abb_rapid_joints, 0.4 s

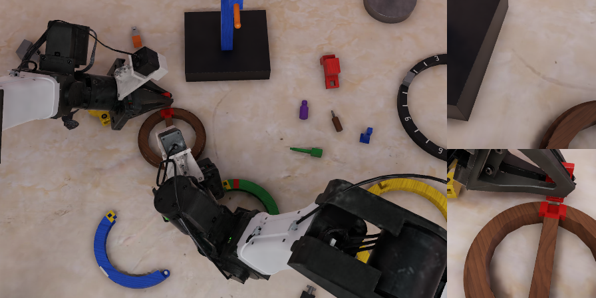R joints 62 123 54 35 30 20, 309 80 29, 79 39 -48, 43 -90 -2, 0. L joints -9 125 70 -4 54 53, 424 101 33, 17 -85 -50, -98 -20 0, 5. Camera -6 -1 845, 39 0 -92, 0 -100 0
T_ROB_R: MoveAbsJ [61.8,123.0,54.0,35.1,29.8,19.9], vmax, fine, tool0;
T_ROB_R: g_MoveTo 0.0;
T_ROB_L: MoveAbsJ [-9.4,125.3,70.4,-3.8,54.4,52.9], vmax, fine, tool0;
T_ROB_L: g_MoveTo 5.4;

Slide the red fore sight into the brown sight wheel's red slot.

T_ROB_R: MoveAbsJ [61.6,123.5,53.9,32.3,30.1,20.0], vmax, fine, tool0;
T_ROB_R: g_MoveTo 0.2;
T_ROB_L: MoveAbsJ [-9.7,125.0,69.2,-2.8,54.2,52.4], vmax, fine, tool0;
T_ROB_L: g_MoveTo 0.0;
